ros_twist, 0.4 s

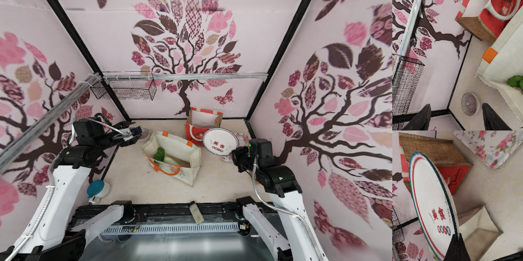R 213 -245 285, 68 27 -68, -64 -24 -73, 3. L 322 232 360, 80 -40 -45, -57 -30 -76, 61. Camera -57 -59 799, 64 -2 -77, -3 -100 0

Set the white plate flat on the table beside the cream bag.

right_twist: {linear: {x: 0.031, y: 0.122, z: 0.035}, angular: {x: 0.01, y: 0.01, z: 0.35}}
right_gripper: {position: 0.000}
left_twist: {linear: {x: -0.067, y: -0.081, z: 0.020}, angular: {x: 0.30, y: -0.04, z: -0.35}}
left_gripper: {position: 0.056}
